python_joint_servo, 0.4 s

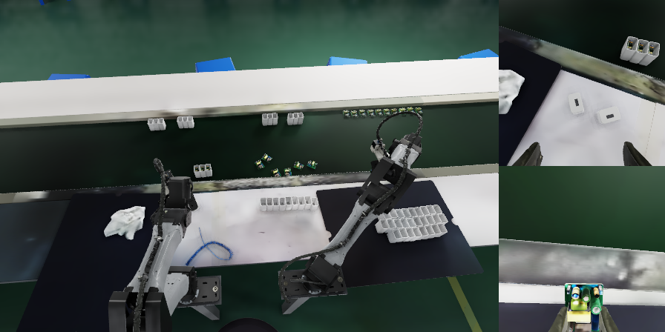R joints -45 139 114 -51 -12 -50, 395 -546 66, 31 -2 -95, 10 -99 5, 25. L joints -5 56 33 -27 -19 -19, 273 231 171, 62 27 -73, 37 -93 -3, 66. Camera -157 8 984, 56 -3 -83, -7 -100 -1
right.servo_j([-0.784, 2.431, 1.989, -0.888, -0.203, -0.866])
right.gripper.move(0.025)
left.servo_j([-0.086, 0.984, 0.571, -0.476, -0.326, -0.340])
left.gripper.move(0.066)

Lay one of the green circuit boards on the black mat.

right.servo_j([-0.923, 2.465, 2.039, -0.939, -0.253, -0.982])
right.gripper.move(0.000)
left.servo_j([-0.064, 0.977, 0.588, -0.501, -0.277, -0.313])
left.gripper.move(0.067)
